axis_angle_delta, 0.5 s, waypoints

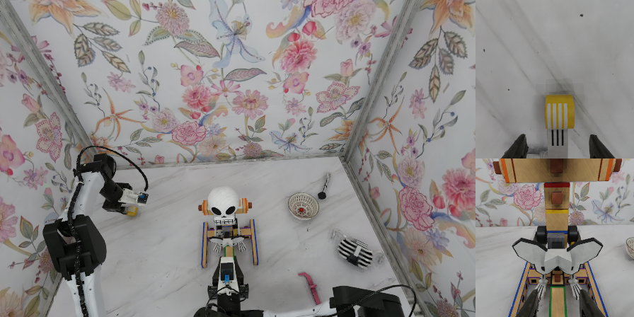R 216 -2 177, 100 -2 -9, -2 -100 -2, 35. L 495 380 72, 16 -8 -98, -97 16 -17, 55. Camera -60 -28 866, 70 -3 -72, -6 -100 -2

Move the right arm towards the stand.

right position: 0.0 0.0 -0.1; rotation: -0.99 0.15 -0.01 0.1; gripper: 3.4
left position: 0.3 -0.1 -3.2; rotation: 0.07 0.51 0.86 0.7; gripper: 5.6
